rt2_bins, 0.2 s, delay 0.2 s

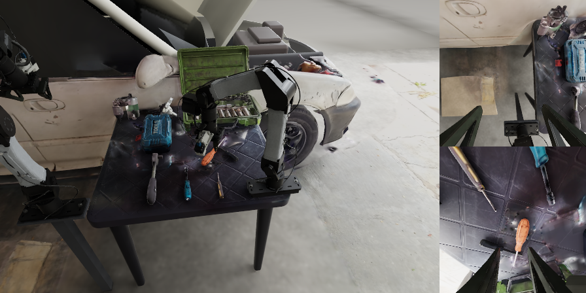R 162 -170 98, -1 0 -100, 46 89 -1, 45. L 273 431 309, 43 -1 -90, -2 -100 0, 92. Camera -593 -101 730, 76 -11 -64, -14 -99 0

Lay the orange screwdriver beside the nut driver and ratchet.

0 138 128 124 127 129 122 128 128 128 128 128 128 128 0
